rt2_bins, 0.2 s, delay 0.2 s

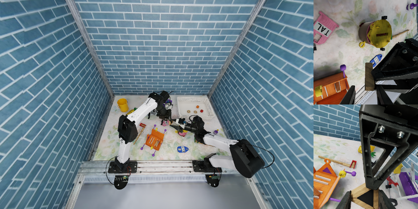R 263 -55 181, 37 92 -15, 90 -31 30, 41. L 279 -26 200, -16 -50 -85, -40 -76 52, 33. Camera -138 74 864, 65 -1 -76, -1 -100 1

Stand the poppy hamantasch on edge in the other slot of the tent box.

0 128 128 128 128 128 128 169 128 128 128 128 128 128 165
